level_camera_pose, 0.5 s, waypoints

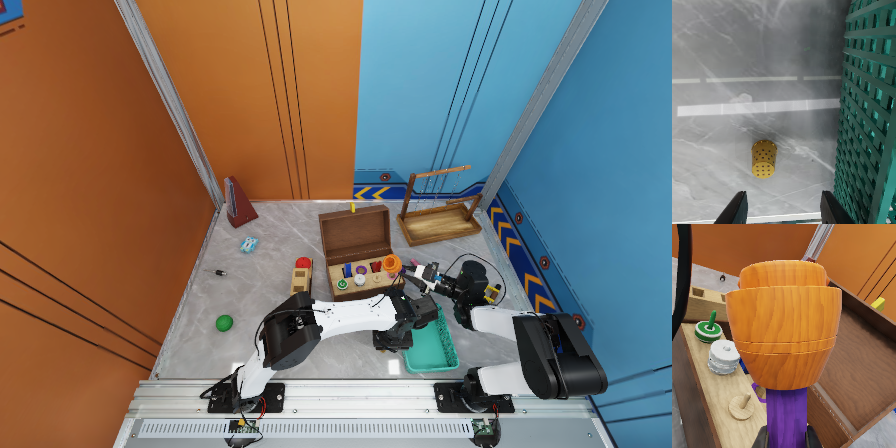R 197 718 428, -88 9 46, 38 -45 81, 19. L 147 826 251, 6 100 0, 100 -6 -2, 43. Camera 879, -1 76 65, 100 1 0
R549679357412509546538455581019 L537706313506600500600494498043

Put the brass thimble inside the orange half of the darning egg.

R549680357412510546538457582000 L534706313501600499600499499042
